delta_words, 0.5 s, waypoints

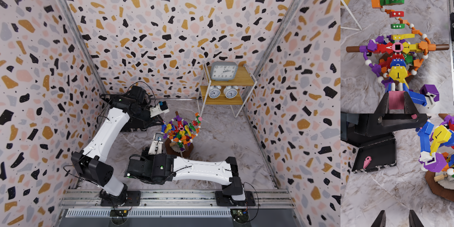R -73 615 295, -15 54 83, 95 30 -2, 27. L -34 583 424, 70 70 13, 18 1 -98, 19. Camera 879, 2 77 64, 100 -2 0

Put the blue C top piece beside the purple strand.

R right 0 tipaway 0 open 1 L right 4 down 4 tipaway 0 close 19
